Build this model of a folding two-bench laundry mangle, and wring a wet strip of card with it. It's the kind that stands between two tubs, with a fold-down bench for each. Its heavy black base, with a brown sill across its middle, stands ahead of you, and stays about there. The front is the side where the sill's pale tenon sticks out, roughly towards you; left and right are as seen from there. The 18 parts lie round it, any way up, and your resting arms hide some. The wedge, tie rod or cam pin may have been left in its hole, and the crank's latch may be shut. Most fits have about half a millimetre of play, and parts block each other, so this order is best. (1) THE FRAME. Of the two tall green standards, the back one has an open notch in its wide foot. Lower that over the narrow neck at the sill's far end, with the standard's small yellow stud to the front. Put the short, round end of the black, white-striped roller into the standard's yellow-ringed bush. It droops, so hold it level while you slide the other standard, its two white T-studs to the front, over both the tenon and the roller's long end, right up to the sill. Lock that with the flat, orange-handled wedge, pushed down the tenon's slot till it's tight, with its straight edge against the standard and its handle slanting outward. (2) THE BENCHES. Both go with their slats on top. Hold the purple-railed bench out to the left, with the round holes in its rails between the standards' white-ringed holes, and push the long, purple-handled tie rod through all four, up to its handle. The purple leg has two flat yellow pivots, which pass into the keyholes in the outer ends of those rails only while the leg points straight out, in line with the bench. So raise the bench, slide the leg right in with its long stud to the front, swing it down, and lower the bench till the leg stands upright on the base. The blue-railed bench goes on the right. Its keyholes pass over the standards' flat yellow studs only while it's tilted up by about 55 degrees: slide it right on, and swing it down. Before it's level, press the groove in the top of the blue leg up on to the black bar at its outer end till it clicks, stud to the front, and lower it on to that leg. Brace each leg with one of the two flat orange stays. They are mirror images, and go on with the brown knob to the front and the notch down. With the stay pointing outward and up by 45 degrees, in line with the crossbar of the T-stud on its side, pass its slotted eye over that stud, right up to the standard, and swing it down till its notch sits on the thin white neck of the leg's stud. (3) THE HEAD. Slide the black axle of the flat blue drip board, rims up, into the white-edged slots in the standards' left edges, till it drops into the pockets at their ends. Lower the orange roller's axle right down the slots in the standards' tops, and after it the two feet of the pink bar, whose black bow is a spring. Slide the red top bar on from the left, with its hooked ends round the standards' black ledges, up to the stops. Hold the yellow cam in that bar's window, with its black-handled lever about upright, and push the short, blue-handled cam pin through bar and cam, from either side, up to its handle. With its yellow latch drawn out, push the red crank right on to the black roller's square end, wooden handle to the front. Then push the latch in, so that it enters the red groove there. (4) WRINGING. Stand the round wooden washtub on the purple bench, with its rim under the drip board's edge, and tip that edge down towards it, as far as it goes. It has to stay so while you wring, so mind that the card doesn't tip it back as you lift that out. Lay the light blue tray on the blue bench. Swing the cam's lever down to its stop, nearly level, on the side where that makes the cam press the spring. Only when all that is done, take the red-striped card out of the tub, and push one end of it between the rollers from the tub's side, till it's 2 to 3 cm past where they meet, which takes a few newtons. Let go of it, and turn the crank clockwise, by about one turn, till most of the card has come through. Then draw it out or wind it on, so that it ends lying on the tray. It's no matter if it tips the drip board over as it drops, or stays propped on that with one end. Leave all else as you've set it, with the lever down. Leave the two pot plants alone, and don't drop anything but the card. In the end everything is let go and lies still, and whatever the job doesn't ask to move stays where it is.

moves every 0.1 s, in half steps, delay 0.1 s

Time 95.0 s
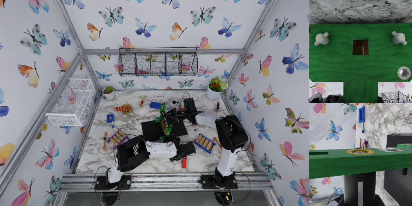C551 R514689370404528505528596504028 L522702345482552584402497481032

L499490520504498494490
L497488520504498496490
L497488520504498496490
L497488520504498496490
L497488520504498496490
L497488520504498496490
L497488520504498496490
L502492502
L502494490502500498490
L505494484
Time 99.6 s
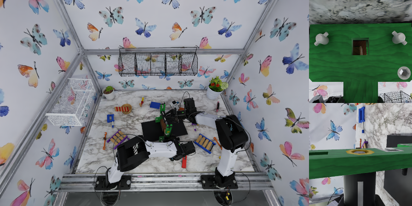C551 R514689370404528505528596504028 L521701345481552583402493482032

L503486516506496490490
L504488502504498490490
L506490490504498492490
L507492482504498494490
L507490484504500494490
L505484486504498496490
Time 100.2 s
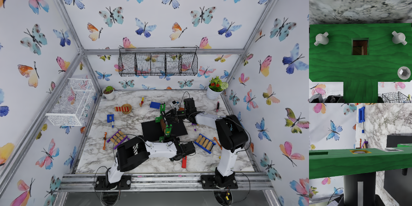C551 R514689370404528505528596504028 L522701344482552583402496481032

L504476490506498496490
L500466498504496496490
L502456504
L506456506504498496490
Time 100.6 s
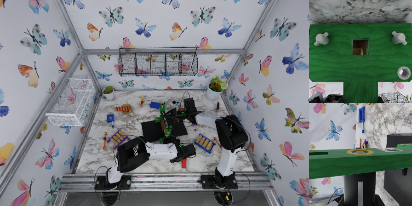C551 R514689370404528505528596504028 L521701343481552583402497480032

L506460504506500496490
L506464502506500496490
L504466502504500496490
L504466502506500496490
